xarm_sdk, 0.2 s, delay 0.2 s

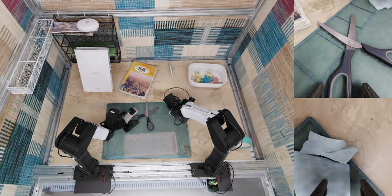R 301 -189 29, 27 -27 -92, -68 -73 2, 45. L 290 96 19, 46 -67 -59, -82 -58 2, 53. Camera -87 11 997, 47 1 -88, -2 -100 -2
right.set_servo_cartesian([300.7, -188.6, 29.0, 178.9, -22.5, -42.4])
right.set_gripper_position(429)
left.set_servo_cartesian([289.6, 95.8, 18.9, 177.8, -54.1, -52.9])
left.set_gripper_position(504)

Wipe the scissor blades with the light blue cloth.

right.set_servo_cartesian([299.9, -189.8, 21.1, 179.5, -21.2, -42.5])
right.set_gripper_position(423)
left.set_servo_cartesian([292.6, 98.8, 20.3, 179.3, -54.8, -52.6])
left.set_gripper_position(501)
